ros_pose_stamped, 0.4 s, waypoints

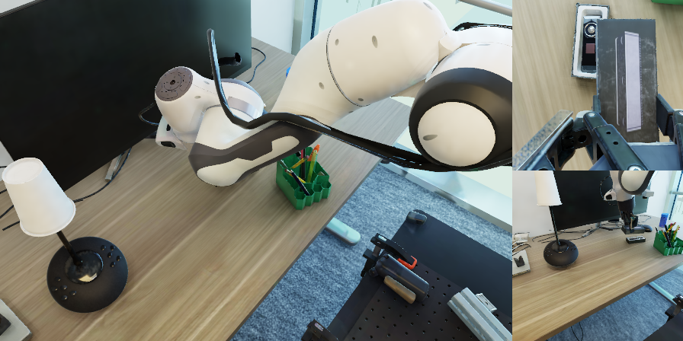R 726 16 113, 7 -31 -95, -97 18 -13, 52. Camera 232 436 842, 44 -49 -75, -74 -67 0
pose: {position: {x: 0.7265, y: 0.0158, z: 0.1127}, orientation: {x: 0.622, y: -0.767, z: 0.143, w: 0.069}}
gripper: {position: 0.0522}

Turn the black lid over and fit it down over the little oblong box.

pose: {position: {x: 0.7506, y: -0.0158, z: 0.0701}, orientation: {x: 0.563, y: -0.789, z: 0.203, w: 0.138}}
gripper: {position: 0.0400}
